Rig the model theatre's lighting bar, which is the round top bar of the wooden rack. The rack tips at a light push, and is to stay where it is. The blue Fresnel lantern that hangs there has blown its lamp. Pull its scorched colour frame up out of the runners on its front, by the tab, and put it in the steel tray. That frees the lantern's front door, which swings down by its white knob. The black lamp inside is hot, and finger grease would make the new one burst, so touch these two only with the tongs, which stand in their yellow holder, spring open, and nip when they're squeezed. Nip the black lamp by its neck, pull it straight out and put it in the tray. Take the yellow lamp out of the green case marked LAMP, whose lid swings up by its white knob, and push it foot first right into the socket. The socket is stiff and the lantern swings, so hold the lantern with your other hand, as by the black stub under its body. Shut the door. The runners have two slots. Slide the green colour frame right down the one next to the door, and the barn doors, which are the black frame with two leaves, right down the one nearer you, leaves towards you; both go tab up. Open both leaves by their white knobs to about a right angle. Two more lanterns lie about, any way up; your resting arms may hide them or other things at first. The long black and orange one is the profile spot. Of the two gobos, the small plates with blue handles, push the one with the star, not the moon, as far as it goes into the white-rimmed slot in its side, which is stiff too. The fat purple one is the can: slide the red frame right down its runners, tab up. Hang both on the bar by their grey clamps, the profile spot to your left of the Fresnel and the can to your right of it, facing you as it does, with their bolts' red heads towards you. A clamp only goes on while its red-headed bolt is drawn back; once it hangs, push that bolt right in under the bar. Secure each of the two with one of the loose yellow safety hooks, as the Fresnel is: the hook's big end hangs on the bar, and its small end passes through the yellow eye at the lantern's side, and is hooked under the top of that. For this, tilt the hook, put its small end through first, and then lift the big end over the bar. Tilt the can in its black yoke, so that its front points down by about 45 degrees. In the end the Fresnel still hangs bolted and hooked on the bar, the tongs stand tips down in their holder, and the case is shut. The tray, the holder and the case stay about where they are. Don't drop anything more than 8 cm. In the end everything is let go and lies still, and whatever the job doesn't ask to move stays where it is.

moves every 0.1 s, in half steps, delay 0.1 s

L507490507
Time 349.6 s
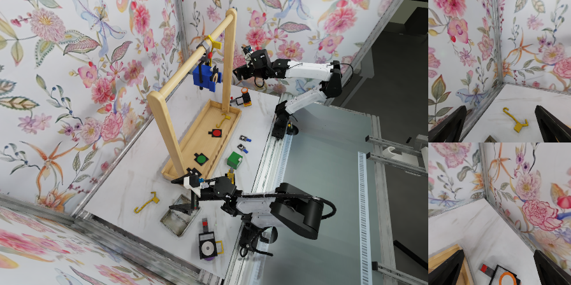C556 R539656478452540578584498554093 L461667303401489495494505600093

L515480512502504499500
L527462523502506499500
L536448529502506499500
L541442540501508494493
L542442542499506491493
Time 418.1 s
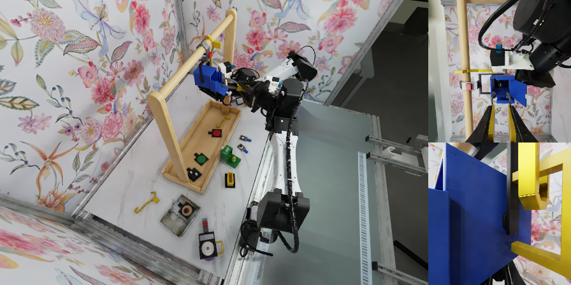C556 R487623399414461466462502593013 L523609384428501570501600499024

R503496501499498503488
R503496501499498503488
R503496501
R503496498
R503496498
R503496498
R504496495
R504496495
R504496495
R503496498
R503496498
R503496498
R503496498
R503496498
R503496498
R503496498
R503496498
R503496498
R503498498
R503496501
R503496501
R502496499
R503496498
R503496498
R503496498
R503496501
R503496501
R503496501 L495498503
R503496498 L491498508501500497500
R502498499 L486498512
R503496501 L486502512501502497500
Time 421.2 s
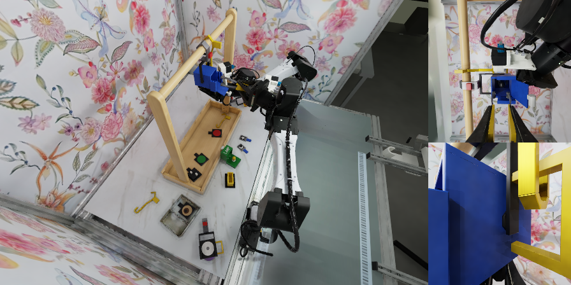C556 R487623399415461466462503592014 L521608384428501569502600501023

R503498501 L486506512
R503498498 L486508512
R503496498 L492506510
R503496498 L492506510
R503498501 L491504508
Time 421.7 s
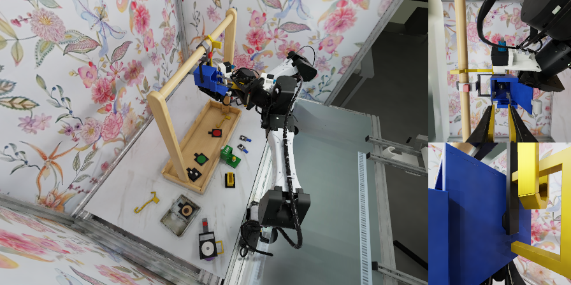C556 R487623399415461466462503592014 L518608386428501569502600501023

R503498501 L493504507
R503496501 L491504508
R504498499 L491504508
R503496498 L491504508
R503496498 L496504505
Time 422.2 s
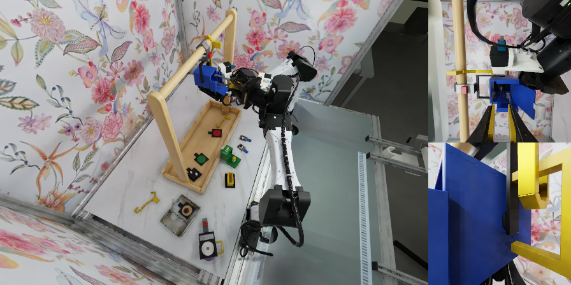C556 R487623399415461466462503592014 L516609387428501569503600501023

R503498501 L501502504
R503498501 L502502503
R503496501
R503496498
R503496498
R503498498
R503498501
hold
R503496501
R503498498
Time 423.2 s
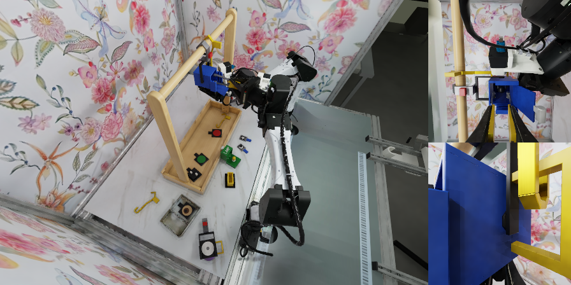C556 R487623399415461466462503592014 L515609388428502570503600500023

R503496498
R503498501
R503498501
R503498501
R503498498
R503496498
R503498498
R503496501
R503496501
R503498501
R504498499
R504498499
R504496499
R502498499
R503498501 L494500502
R504496499 L487500506
R503498498 L489500505
R503498498 L490500507
R503496501 L490498507
R503498501 L490498507
R504496499 L490498507
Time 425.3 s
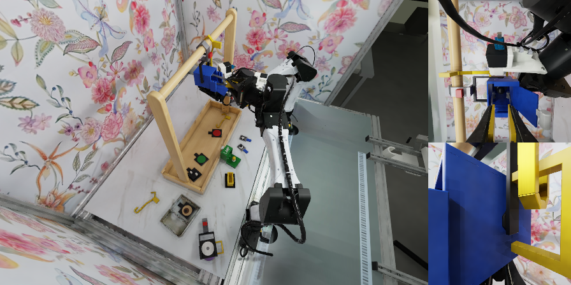C556 R487623399415461466462503592014 L512609388428502569503600500023

R503498498 L491498508
R503496498 L491498508
R504496499 L494498506
R503498501
R503498501 L501496502
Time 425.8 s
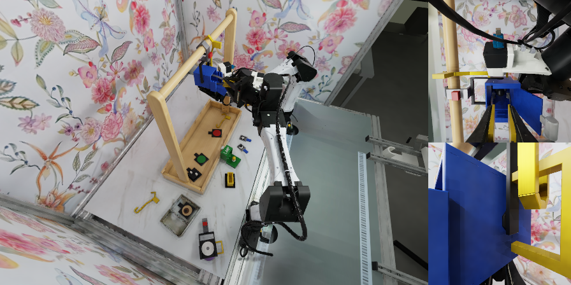C556 R487623399415461466462503592014 L510610390428503569503600499023

R503498498 L501496502
R503498498 L500496500
R504496499 L500496500
R503496501
hold
R503496498
R503496498
R503496501
R503498501
hold
R503498498
R503498501
R503496501
R503498501
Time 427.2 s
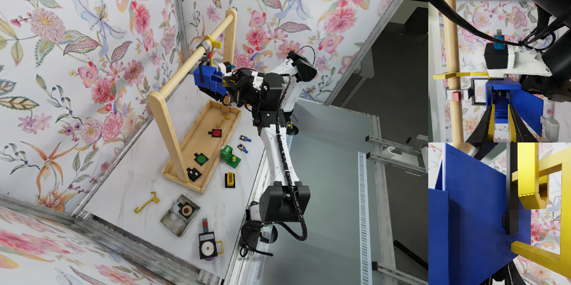C556 R487623399415461466462503592014 L510609390428502570503600500023

R503496498
R503498498
R503498501
R503498501
R503496501
R503496498
R503498498
R503496501
R503496501 L496500501
R503496501 L492500503
R503496498 L489500505
R503498501 L490500507
R503496501 L489502509
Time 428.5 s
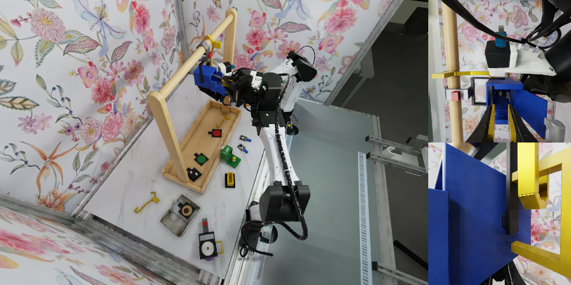C556 R487623399415461466462503592014 L509609390428502569503600500023

R503496501 L491500508
R503498498 L489500509
R503498498 L488500508
R503496498 L488500508
R503496501 L490502507
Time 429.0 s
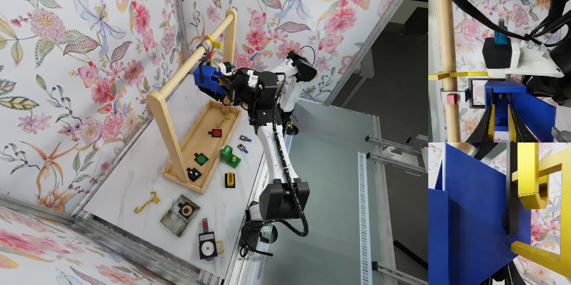C556 R487623399415461466462503592014 L506609391428502569503600500023

R503498501 L496500508
R503498501 L499500506
R503496498 L501500504
R503496498
R503496498
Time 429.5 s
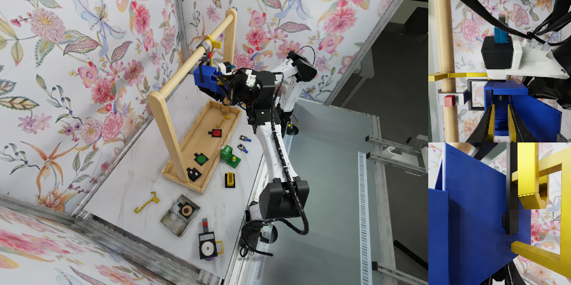C556 R487623399415461466462503592014 L505609392428502570503600500023

hold
R503498501
R503496501
hold
R502498499
R503498501
R503498501
R503498498
R503498498
R503498498
R503498501
hold
R503498501
R503498498
R503498498
R503498498
hold
R503496501
hold
hold
L500500500502502499490
R503498498 L500500500502502499490
L500500500502502499494
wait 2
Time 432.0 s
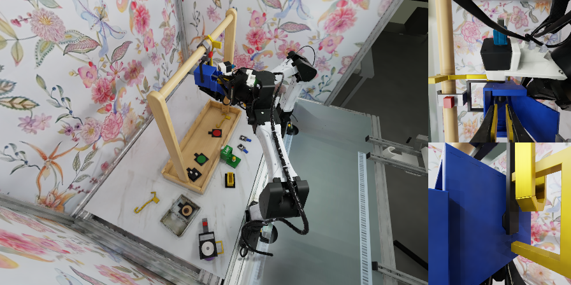C556 R487623399415460466462502592014 L505609393429502571503600500018

hold
L498500497502498499506
L498500497
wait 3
L504500495
L512500492
L517500489
L522500486
L522500483
L527500479
L529500478
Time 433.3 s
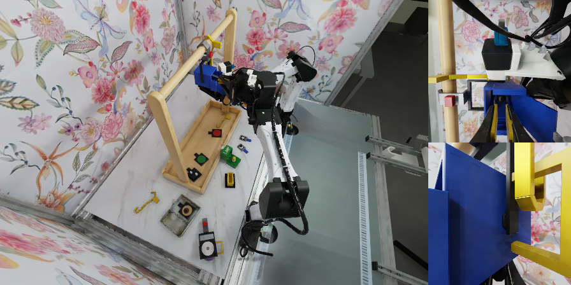C556 R487623399415460466462502592014 L507609392429502570503600501018

L529500478
L532500476
L532502476
L537504476
L540506473
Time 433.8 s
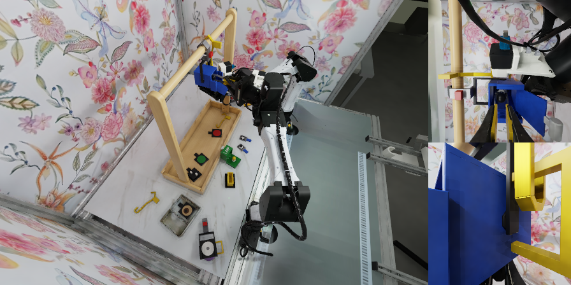C556 R487623399415460466462502592014 L512608390429501571503600502018

L542508472
L540508471
L539508472
L539512472494498502500
L527514475494498502500
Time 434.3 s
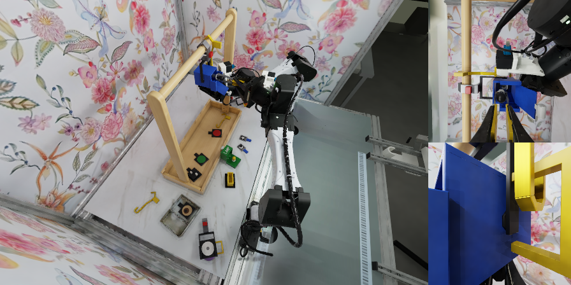C556 R487623399415460466462502592014 L519607387430500571503600504018

L523514477491498501500
L522510478494496502500
L526510478494498502500
L521508481494498502500
L516508480494498502500
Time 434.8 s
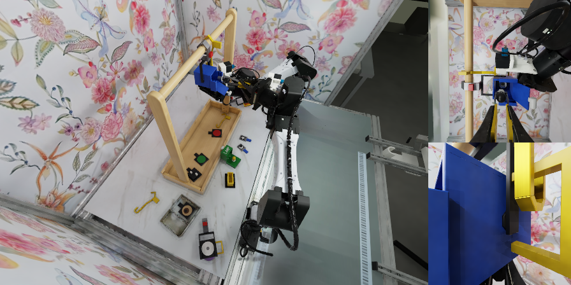C556 R487623399415460466462502593014 L524607384429500571503600503018

L517510482494498502500
L521510481494500502500
L521510481494500502500
L517512482492500503500
L512514485492500503500
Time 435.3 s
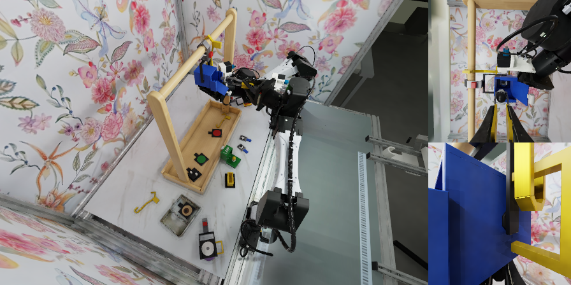C556 R487623399415460466462502593014 L527606383429500570504600504018

L508514487492500503500
L508514490492500503500
L506514491492500503500
L507512493492500503500
L507512493492502503500
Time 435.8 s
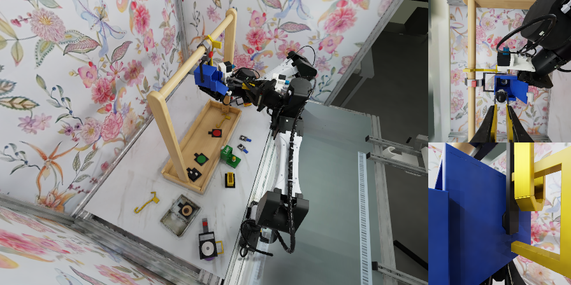C556 R487623399415460466462502593014 L527607382428500570504600504018

L507512493492502503500
L509512492492502503500
L507512493492502503500
L507512493492502503500
L507512493492502503500
L509512492492502503500
L509512492492502503500
L507512493492500503500
L506510494494500502500
L504510495494500502500
L504510495494500502500
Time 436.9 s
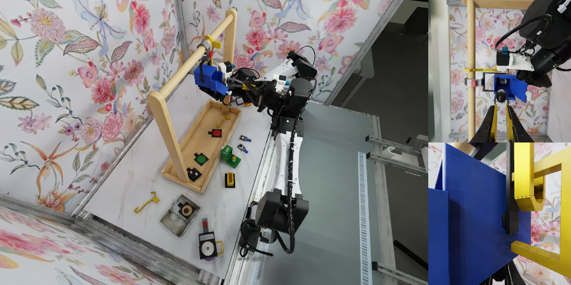C556 R487623399415460466462502593014 L527607382429500570503600503018

L504510495494500502500
L504510495
L504508495
L504508495
L504508495
L504508495
L504508495
L504508495
L495490482506498498500
L486472468514496496500
L470444448529494490500
L457420435540490485500
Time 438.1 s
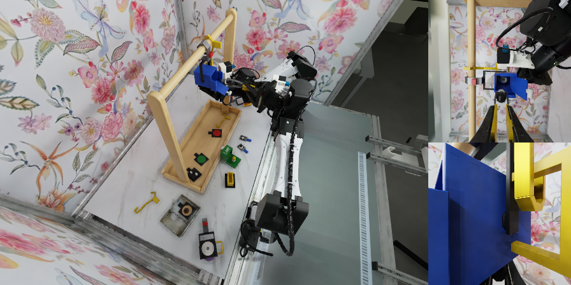C556 R487623399415460466462502593014 L527605379428499570504600506018

L445410421548486482500
L436408415551482483500
L435408406554482483500
L436408401555482485500
L446420404550484486500
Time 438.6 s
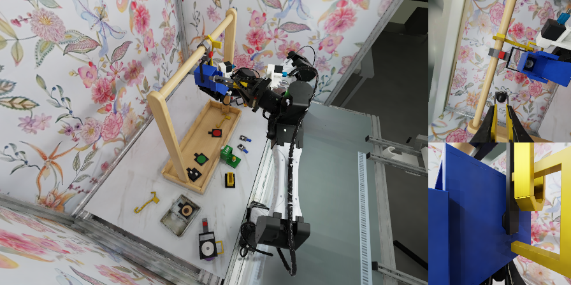C556 R487623399415460466462502593014 L514590363420487558511593535018

L456428412545486489500
L462440422539488491500
L464450425536488493500
L463456423534486494500
L461458420534484494500
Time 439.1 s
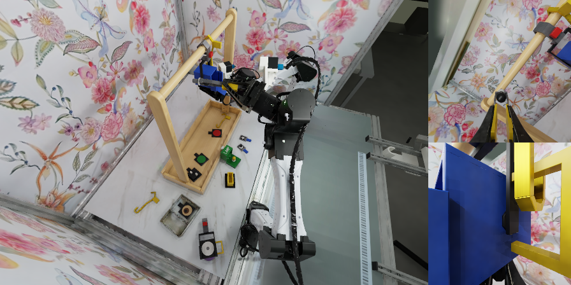C556 R487623399415460466462502593014 L506579346414479546511580559018

L463460416533484495500
L465464415533482495500
L472470430527486497500
L474478436523484499500
L474484443519484499500
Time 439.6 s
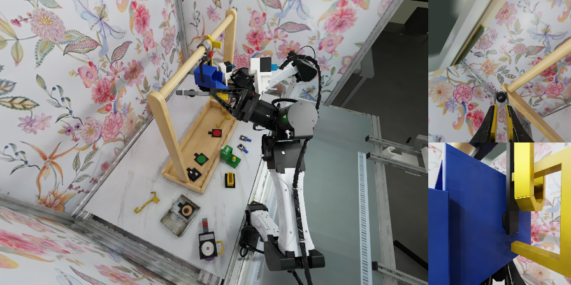C556 R487623399415460466462502593014 L499574332408475531506568573018

L474494457511484498500
L477504472502486499500
L472520487489488498500
L467532493478488496500
L456556503463488491500
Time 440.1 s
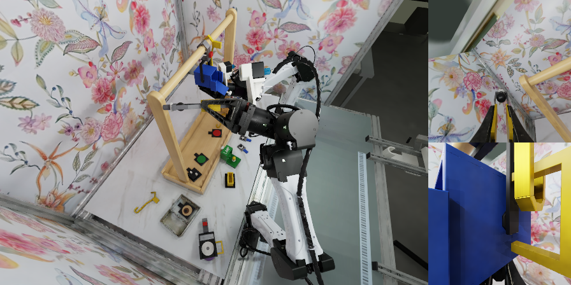C556 R487623399415460466462502593014 L493573319405474515495562578018

L451572509452490486500
L462564516461496488500
L464574514462500482500
L462582508461500478500
L465576502465498480500
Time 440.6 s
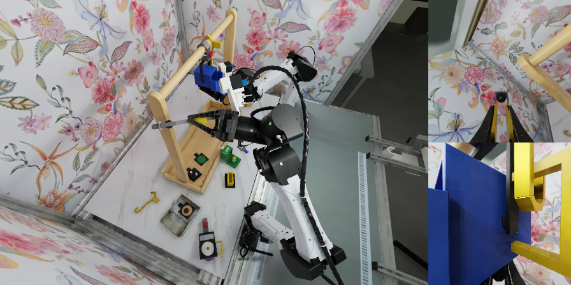C556 R487623399415460466462502593014 L485583316402484509493577563018

L467586498466498475500
L469592497467498472500
L472586490471498471500
L476590485472498468500
L478596481475498466500
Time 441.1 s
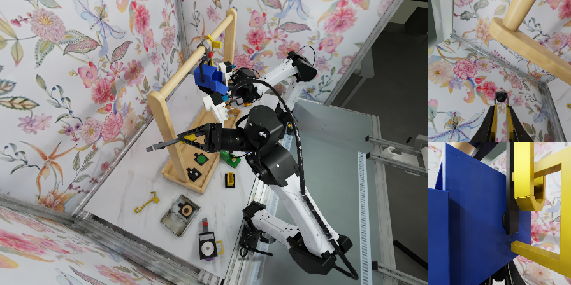C556 R487623399415460466462502593014 L479596313400500504502588548018

L482590481478496467500
L484596479481496465500
L484598477482496462500
L486592478483496463500
L486598478486496461500
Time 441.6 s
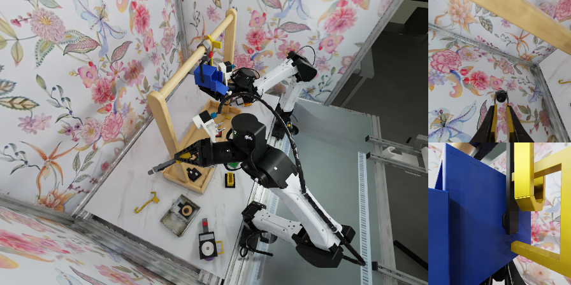C556 R487623399415460466462502593014 L476610305402519496516591539018

L486600478489494459500
L487594480491494461500
L486598483494494458500
L487602480497494456500
L491590482501494461500
